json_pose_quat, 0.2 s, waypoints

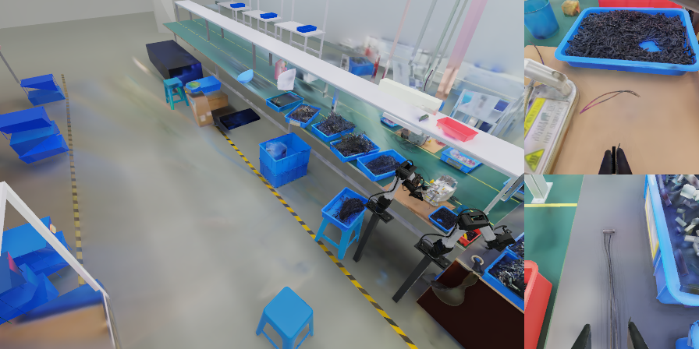R 368 -416 95, 82 1 -57, 0 -100 -1, 25. L 358 111 49, 19 -85 -49, -98 -18 -7, 2. Camera -1525 -410 1645, 40 62 -67, 84 -54 0
{"right": {"position": [0.368, -0.416, 0.095], "rotation": [0.006, -0.887, 0.004, -0.461], "gripper": 0.025}, "left": {"position": [0.358, 0.111, 0.049], "rotation": [0.299, 0.650, -0.567, 0.407], "gripper": 0.002}}

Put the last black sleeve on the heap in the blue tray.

{"left": {"position": [0.358, 0.110, 0.050], "rotation": [0.301, 0.647, -0.566, 0.413], "gripper": 0.000}}
